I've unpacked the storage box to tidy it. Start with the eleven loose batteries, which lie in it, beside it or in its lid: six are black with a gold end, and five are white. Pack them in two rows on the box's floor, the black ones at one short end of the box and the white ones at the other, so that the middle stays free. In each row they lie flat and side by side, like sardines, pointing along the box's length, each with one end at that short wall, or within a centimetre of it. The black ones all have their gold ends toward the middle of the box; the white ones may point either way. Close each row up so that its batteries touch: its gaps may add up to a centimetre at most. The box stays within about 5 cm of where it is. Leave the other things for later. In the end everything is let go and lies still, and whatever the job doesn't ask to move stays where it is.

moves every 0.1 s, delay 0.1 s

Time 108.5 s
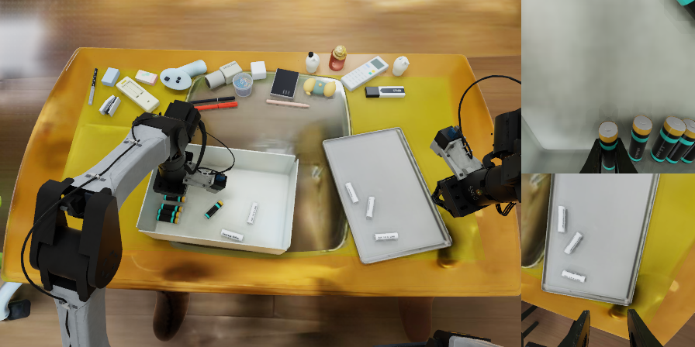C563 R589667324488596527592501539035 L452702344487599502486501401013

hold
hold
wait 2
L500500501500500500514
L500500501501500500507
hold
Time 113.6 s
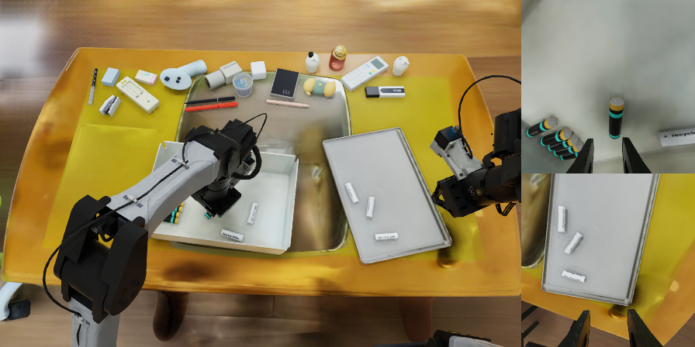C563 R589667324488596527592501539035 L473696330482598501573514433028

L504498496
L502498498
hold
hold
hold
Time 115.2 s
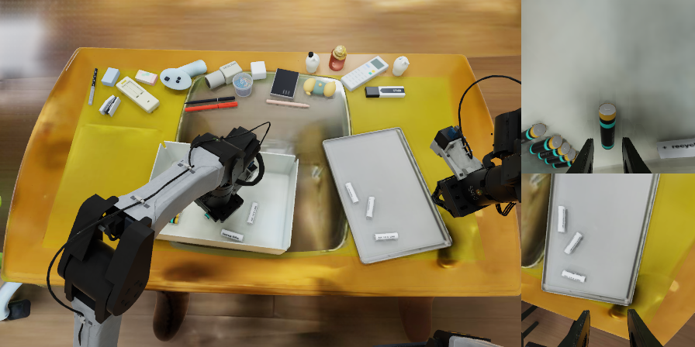C563 R589667324488596527592501539035 L473700329481598501572515432028

L499510502
L499509503
L499509503
L498508502
L499504501
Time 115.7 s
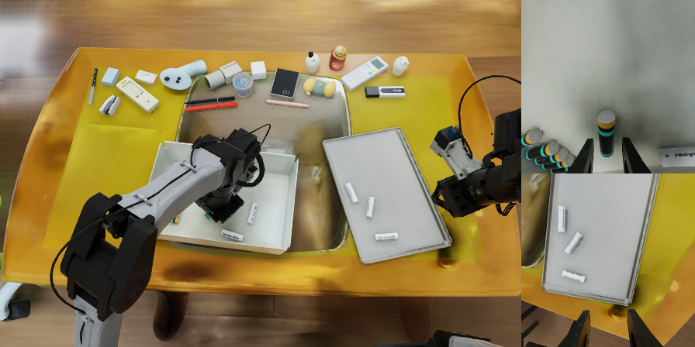C563 R589667324488596527592501539035 L473702329480598500572515432028

hold
hold
hold
L500501500499500500478
L500501500499500500478
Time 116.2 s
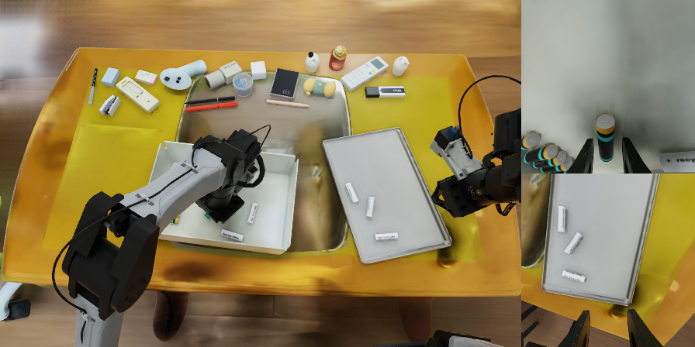C563 R589667324488596527592501539035 L473702329480598500572515432021

L500500500499500500492
L500500500499500500494
L500500501499500500494
L501500501500500500494
L503487502502500498490
L505474503505501496490
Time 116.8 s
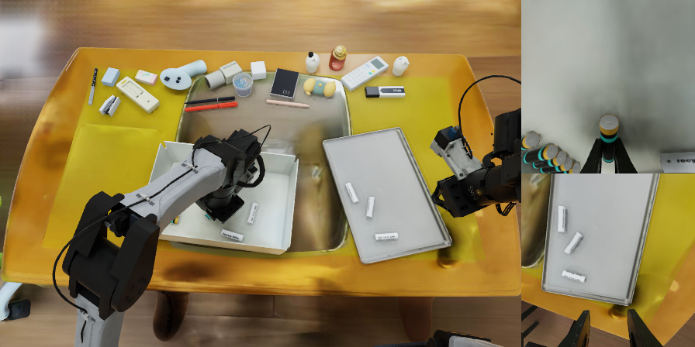C563 R589667324488596527592501539035 L473702329480598500572515432013

L504466510506508496490
L504459517508515495490
L501457523508523495490
L496460525508527495490
L489467527506529497490
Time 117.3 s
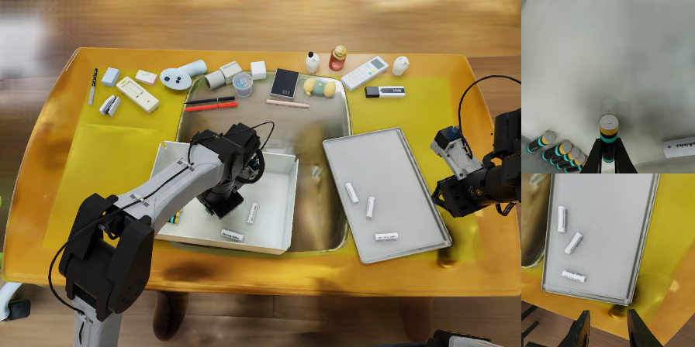C563 R589667324488596527592501539035 L474698332482598503563514424013

L485472528504530498490
L484477531503532498490
L484482532502532498490
L483486531501533498490
L482489530501533499490
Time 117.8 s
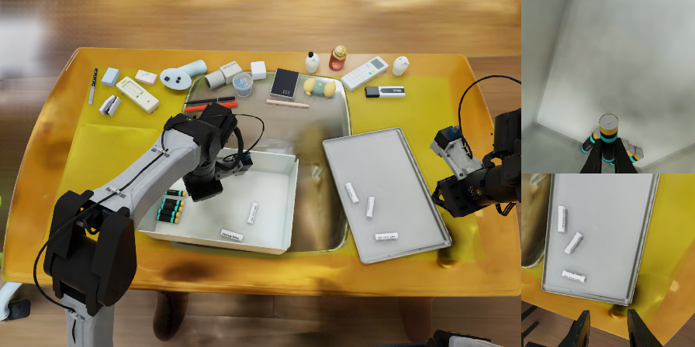C563 R589667324488596527592501539035 L465693343485599509532513406013

L480494527501534500490
L480496526501534500490
L481501517499531501490
L484506509498527501490
L488508503497522501490
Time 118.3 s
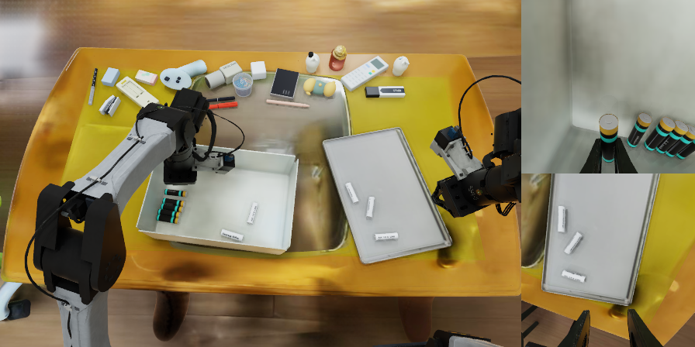C563 R589667324488596527592501539035 L456695350487598512502512401013

L492510495496515501490
L494511492495509501490
L495510492495505500490
L495508494496503500490
L496506494497502499490
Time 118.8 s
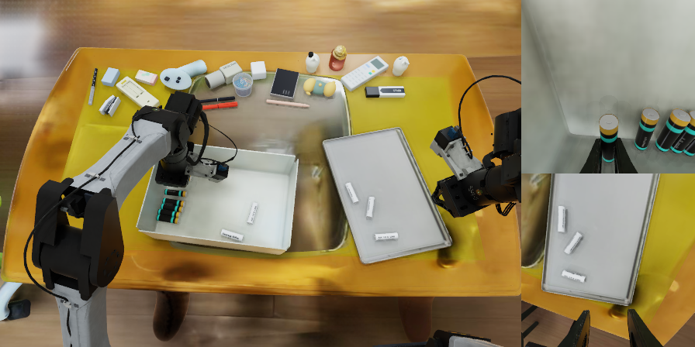C563 R589667324488596527592501539035 L453698350486599509488508401013

L496505493497502499490
L496506492496501499490
L496506492496501499490
L497505493496501499490
L498503494497501499490
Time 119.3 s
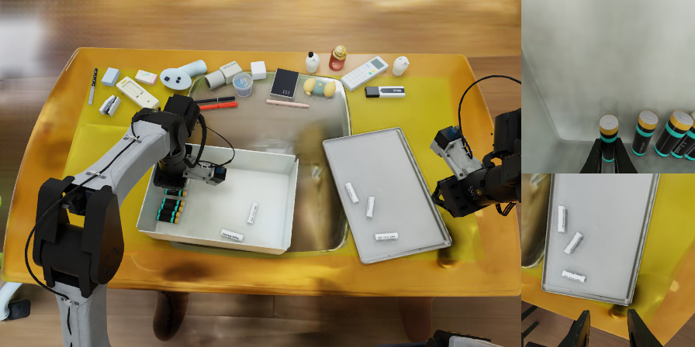C563 R589667324488596527592501539035 L451701349485599506488505401013

L499501495
L499500496
L499499496
L499499496
L500499496
L500499496
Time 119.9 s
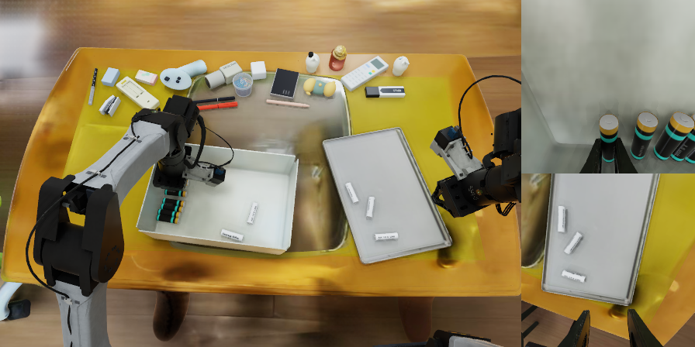C563 R589667324488596527592501539035 L451702348486599505488503401013

L500498498
L500497499
L500497500
L500497500
L500497500
L500497500
L500497500
L500497500
L500497500
L500497500
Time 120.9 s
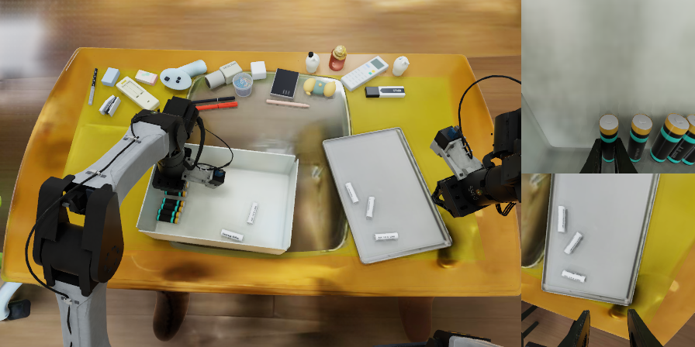C563 R589667324488596527592501539035 L451702347486599504487502401013

L500497501
L501497501
L501497502
L501497502
L501497502
L501497502
L501497502
L501498502
hold
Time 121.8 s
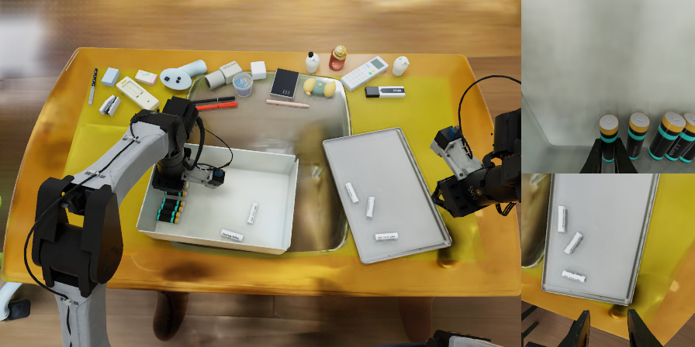C563 R589667324488596527592501539035 L451702347486599504487502401013

hold
L500499502501500500514
L500499501501500500507
L501499501
hold
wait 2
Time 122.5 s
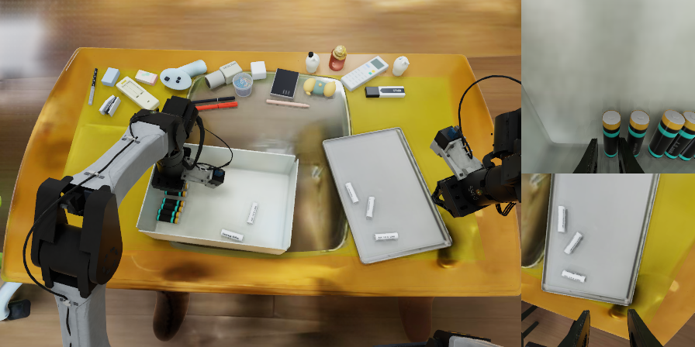C563 R589667324488596527592501539035 L451701347487599504487503401020

hold
L500502498499500500500
L500502496498501501500
L500502494
L500502494497501501500
L499502492496501501500
L499502492496501501500
L499502493497501501500
L499503493497501501500
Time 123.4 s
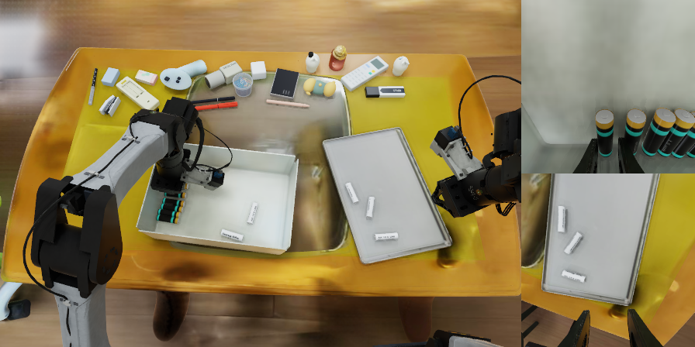C563 R589667324488596527592501539035 L451701346486599502487500401020

L499493496500501500500
L500484499502500499500
L501478500504501499500
L501478501505501499500
L503480515509499498500
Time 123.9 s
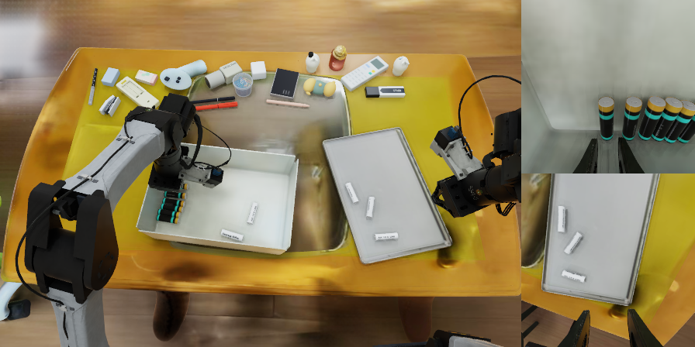C563 R589667324488596527592501539035 L451696346487599505487503401020

L505484525511498498500
L505488526510498499500
L504496520510498498500
L502507512509499499500
L499517501503499500486
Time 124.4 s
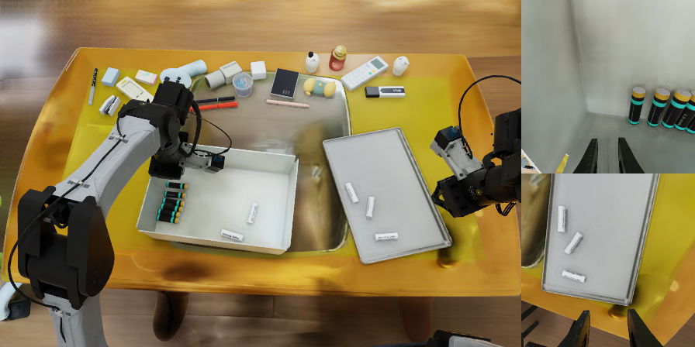C563 R589667324488596527592501539035 L452690353490598519488518402020

L497521493497499502486
L497521494496499502495
L498521496496499502500
L498523495495499502500
L498523495495499502500
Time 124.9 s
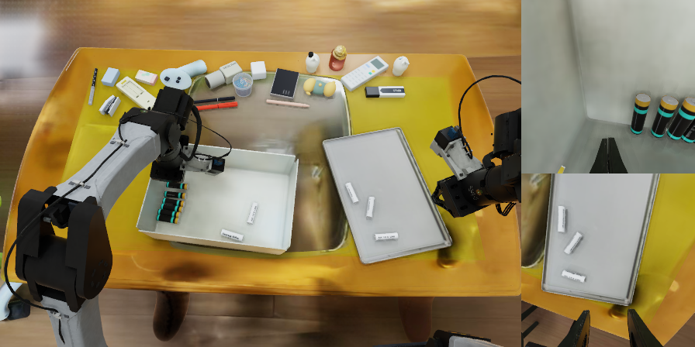C563 R589667324488596527592501539035 L452693353490597520488519403003

L497526494495499503500
L497528492494499503500
L496530491493499503500
L497530492493499503500
L497528493493499503500
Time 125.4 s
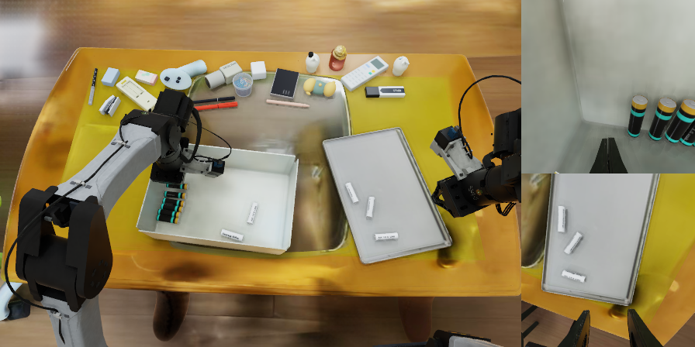C563 R589667324488596527592501539035 L452695352490598518488517402003

L497525494494499503500
L498523494495499502500
L498521495495499502500
L498521495495499502500
L498521495495499502500
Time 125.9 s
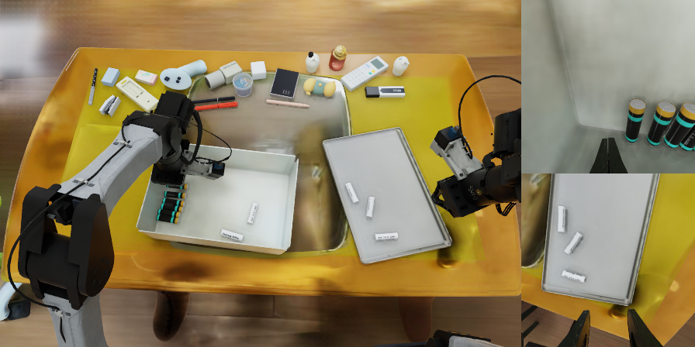C563 R589667324488596527592501539035 L452697352489598517488516402003

L498518496496499502500
L498511497
L499504499
hold
hold
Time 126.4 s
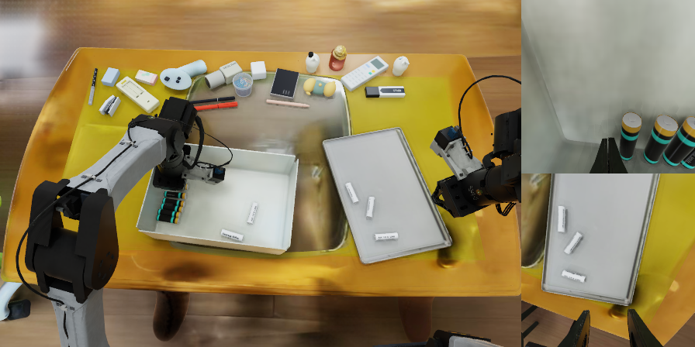C563 R589667324488596527592501539035 L451702350487598513489512401003

hold
L500501496499500501500
L500501493497501501500
L500501491496501501500
L501500491496501501500
L501500490496501501500
L501500490496501501500
L501500489495501501500
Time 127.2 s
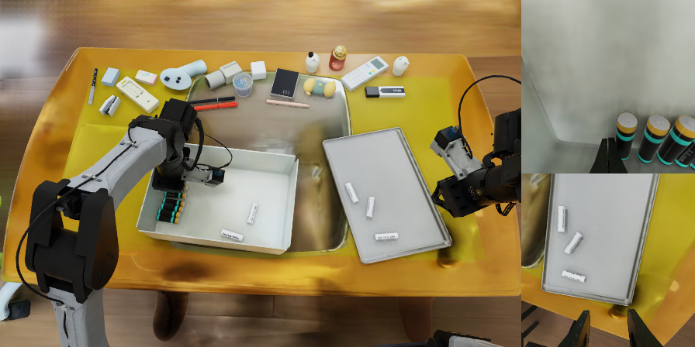C563 R589667324488596527592501539036 L451702349487599511489509401003

L501500488495501501500
L501500490496501501500
L501500490496501501500
L501500490496501501500
L501500491496501501500
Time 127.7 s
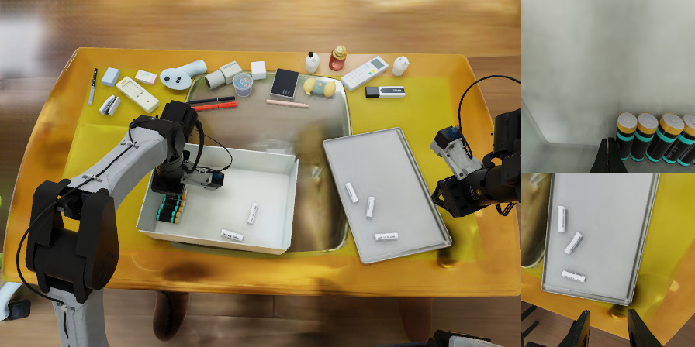C563 R589667324488596527592501539036 L450702346485599507489505401003

L501499493497501501500
L501499494497501501500
L502499495
L502499496
L502499496
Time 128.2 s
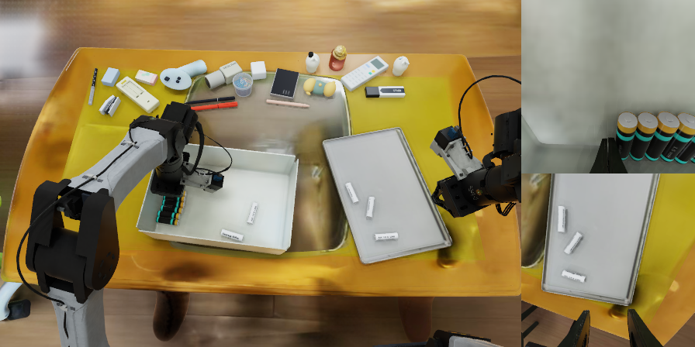C563 R589667324488596527592501539036 L450702345485599505488503401003

L502499498
hold
hold
hold
L501499502
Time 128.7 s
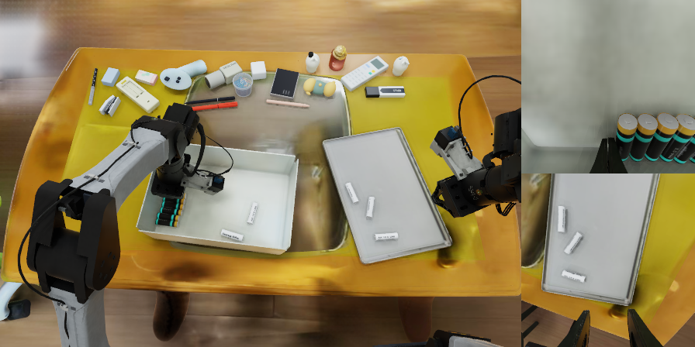C563 R589667324488596527592501539036 L450702344484599503488501401003

L501499502
L501499502
L501498502
L501498502
L501498502
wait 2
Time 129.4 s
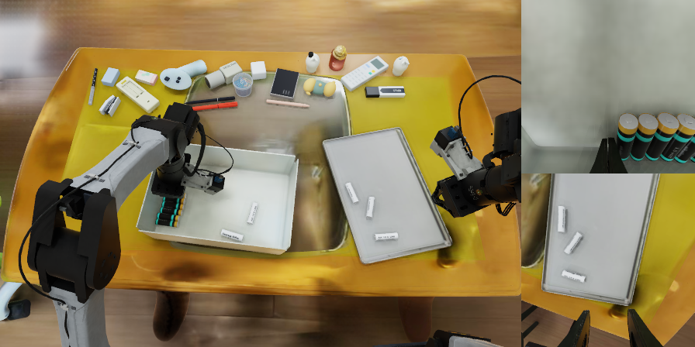C563 R589667324488596527592501539036 L450702344484599503488501401003

hold
L501491505504500498500
L502483510507500497500
L502476512509500497500
L502468514511499496500
L505469515509493492500
L508472514506486488500
L513477508503481485500
L515482502501477484500
L519487494500475484533
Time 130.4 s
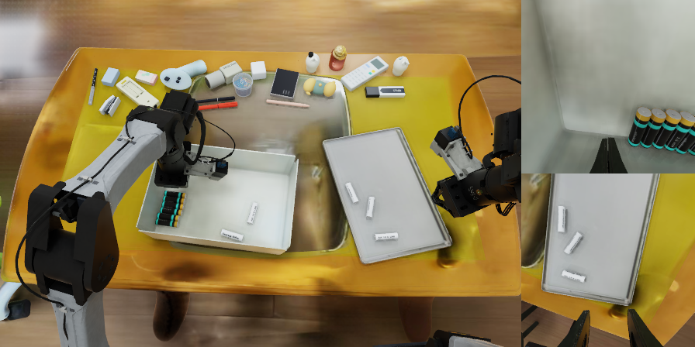C563 R589667324488596527592501539036 L455696348493599508498508400003

L524488489501474484533
L528488486501474484517
L531488484502473484500
L535487484503473485500
L534488482502472485500
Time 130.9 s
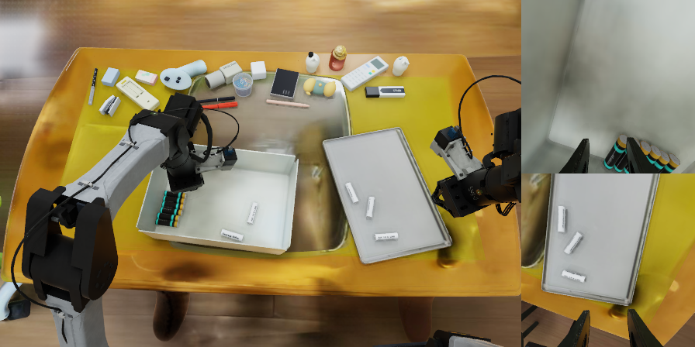C563 R589667324488596527592501539036 L463695345506599508529506404035

L534488481502472486500
L533489481502471486500
L531489482503470488500
L529490483504470489500
L528490484505469490500
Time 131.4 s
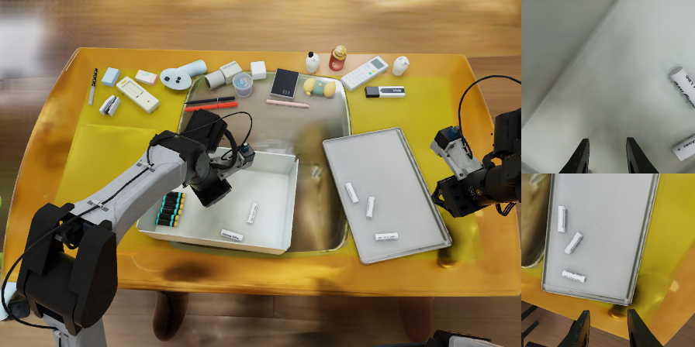C563 R589667324488596527592501539036 L480695338518597517560503420035

L526490484505469490500
L523490485505468491500
L519490487506469491500
L510490493505476494500
L506490494505477495500
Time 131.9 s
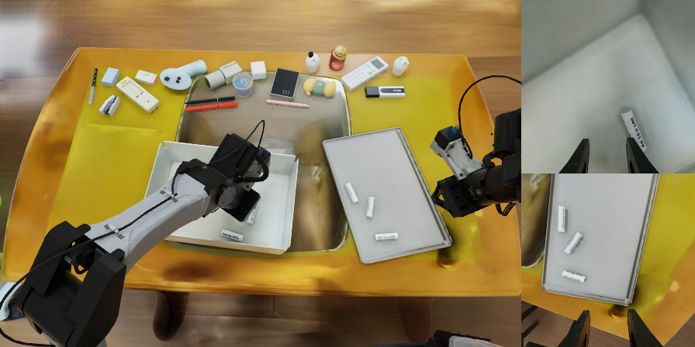C563 R589667324488596527592501539036 L493694332521594528582499442035

L505489497506477495500
L506489496507479495500
L502492496506482496500
L497495498504485498500
L495497499503487499500
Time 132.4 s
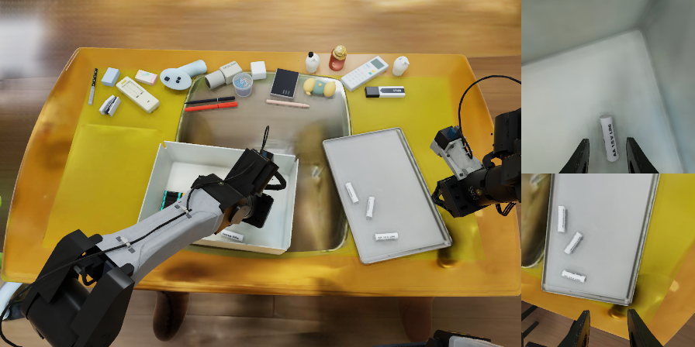C563 R589667324488596527592501539036 L497695330517592535592498460035

L496499499503489500500
L497501498503490500500
L497503498503491501500
L495504499502492501500
L493504500502494501500
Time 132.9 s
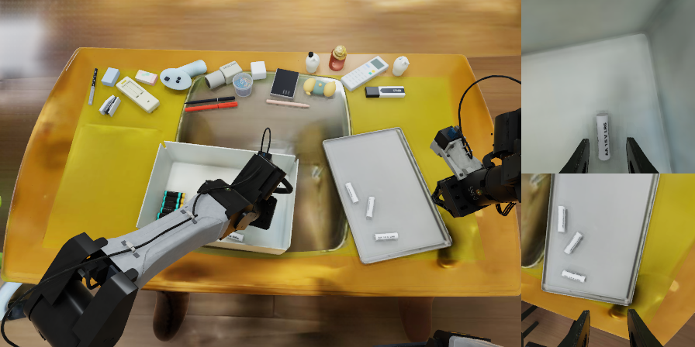C563 R589667324488596527592501539036 L498694329515591538595498468035

L492504501502496501500
L493504500502497502500
L492505499501498502500
L493504499
L494503499
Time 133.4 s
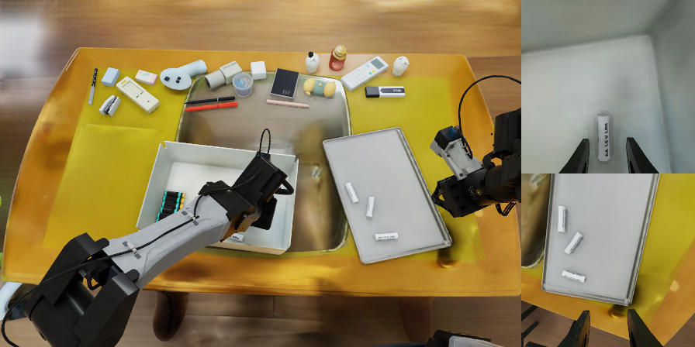C563 R589667324488596527592501539036 L497695329513591539596499472035

L497500501
L498498501
L499498501
L500498501
L500497501
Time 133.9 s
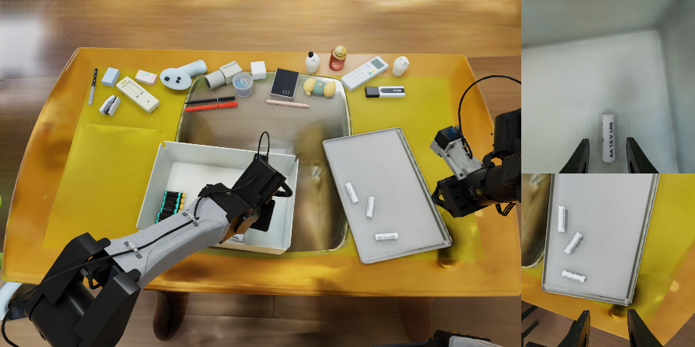C563 R589667324488596527592501539036 L496696329512591540596500472035

L500497501
L500497501
L500497501
L500497501
L500497501
L500497501
L501497500
L501497500
L501498500
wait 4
L500505500
L500510500
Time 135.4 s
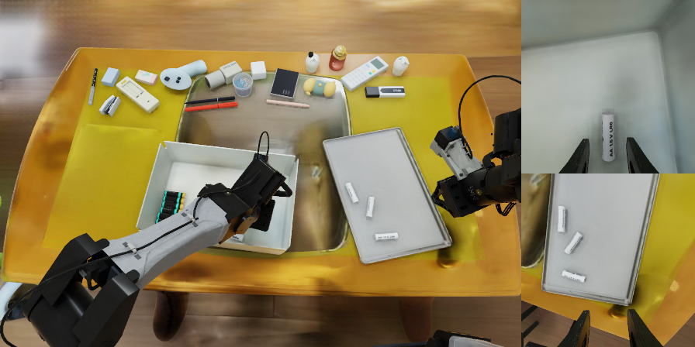C563 R589667324488596527592501539036 L497696329512591540596499472035

L500514499
L498516497
L498515497498500502500
L497517497497500503500
L497519498497500503500
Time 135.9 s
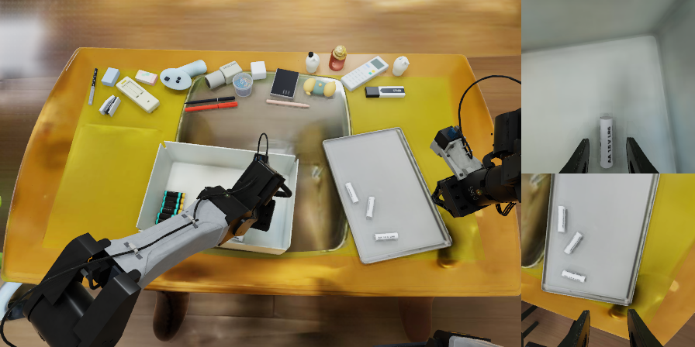C563 R589667324488596527592501539036 L497696330514590542596498472035

L497522498497500503500
L497524497496500503500
L496525495496500504500
L496524495496500504500
L496522495496500504500
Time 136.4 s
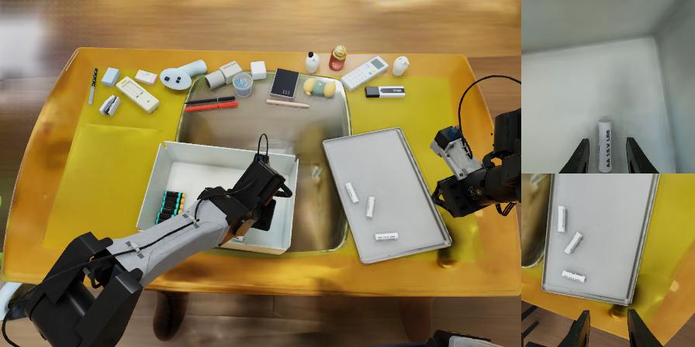C563 R589667324488596527592501539036 L498697330514589542596498472035

L496521496496500504500
L496521496496500504500
L496517496497500503500
L498508498
L500502499
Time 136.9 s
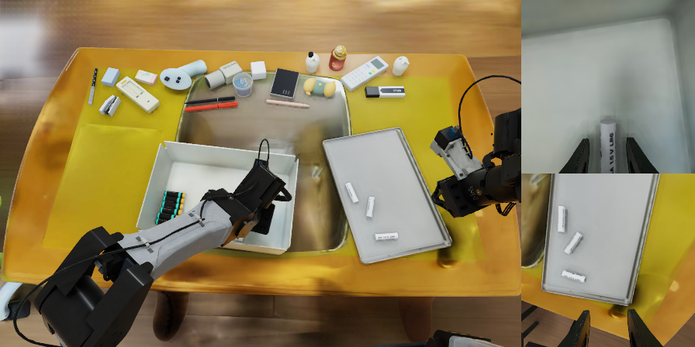C563 R589667324488596527592501539036 L497702329512591539596500472035

hold
hold
L500500501500500500471
L500500500500500500471
L500500501500500500487
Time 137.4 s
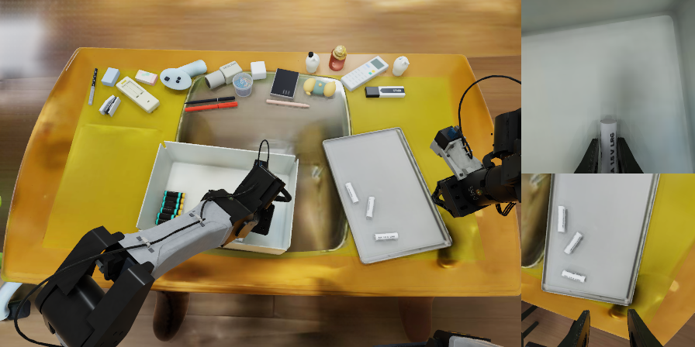C563 R589667324488596527592501539036 L496702329511591539596500472016

L500500501500500500494
L500500501500500500494
L501500500500500500494
L502486501502500498490
L503473503504500496490
L504467504504508495490
L505462504503516494490
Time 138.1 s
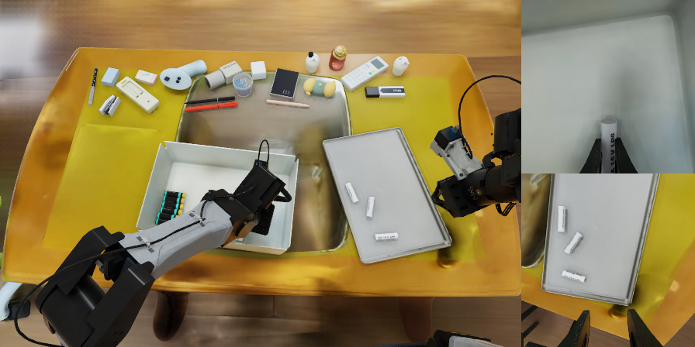C563 R589667324488596527592501539036 L497702329512591539596500472013

L508462502503524494490
L508466502502527495490
L511467501503530495490
L515464502504531493490
L516470502503532493490
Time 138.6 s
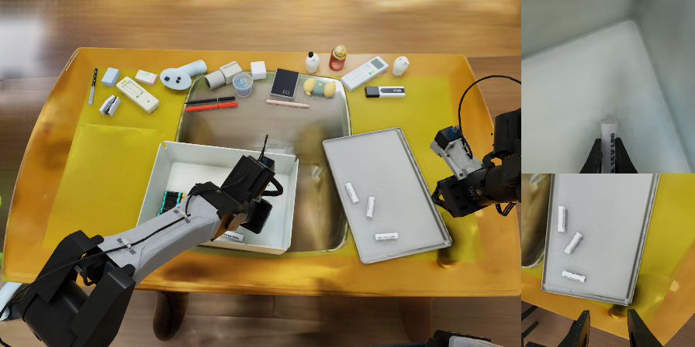C563 R589667324488596527592501539036 L497697329523591534586497449013

L515479500501532494490
L514483497501533495490
L513485496500533495490
L513489495499533496490
L513490496498532495490
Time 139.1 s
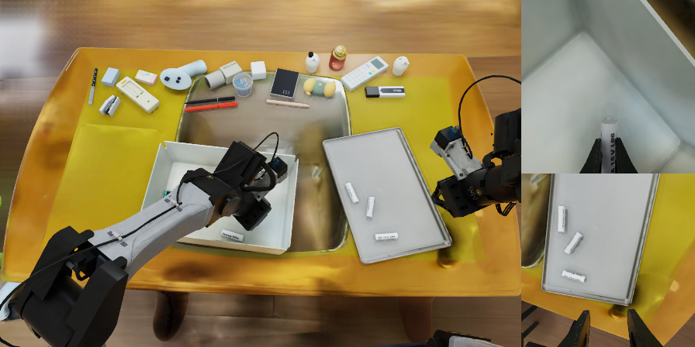C563 R589667324488596527592501539036 L501694328536591520562493422013

L514489496498532495490
L514487497498532494490
L514487498499532494490
L514488498499532494490
L514490496500532494490
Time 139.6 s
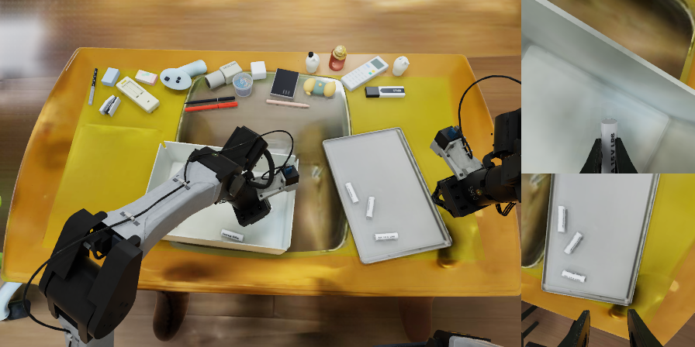C563 R589667324488596527592501539036 L504694326540592499531485406013

L515492494502532494490
L512499491504530494490
L509504488504527494490
L506506487503523495490
L507506486501517496490
